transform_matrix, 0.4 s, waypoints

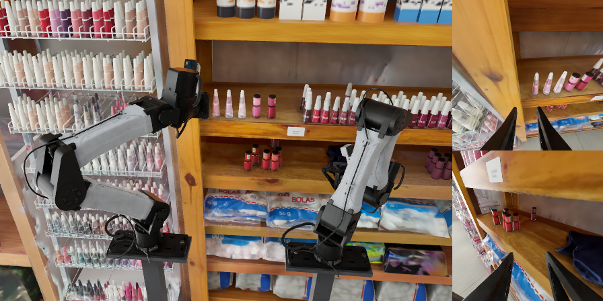R 317 -274 75, 75 66 -7, 66 -75 4, 51. L 269 133 312, 96 -9 -26, -9 -100 1, 32. Camera -695 -38 749, 85 8 -53, 9 -100 0
right matrix: 0.031 0.665 0.746 0.317 0.077 -0.746 0.661 -0.274 0.997 0.037 -0.074 0.075; gripper: 0.051
left matrix: 0.259 -0.089 0.962 0.269 -0.018 -0.996 -0.087 0.133 0.966 0.005 -0.260 0.312; gripper: 0.032

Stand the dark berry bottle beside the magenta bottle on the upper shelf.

right matrix: 0.021 0.723 0.691 0.324 0.063 -0.691 0.720 -0.253 0.998 0.028 -0.060 0.057; gripper: 0.052
left matrix: 0.261 -0.089 0.961 0.269 -0.019 -0.996 -0.087 0.133 0.965 0.004 -0.262 0.312; gripper: 0.033
